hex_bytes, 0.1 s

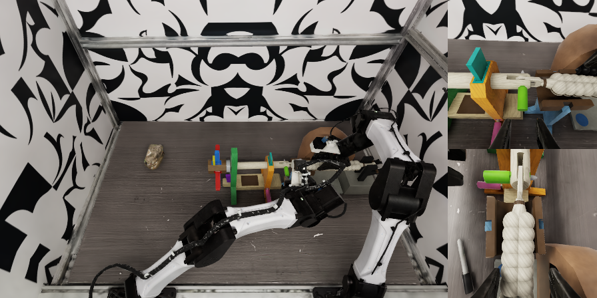R 338 733 540, -58 81 8, -2 -12 99, 51. L 221 729 460, -3 43 90, 100 -1 4, 25. Camera 882, 0 78 63, 100 0 0

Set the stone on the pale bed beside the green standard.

80D80F7507ED8087F86C7800800800800800800B6A
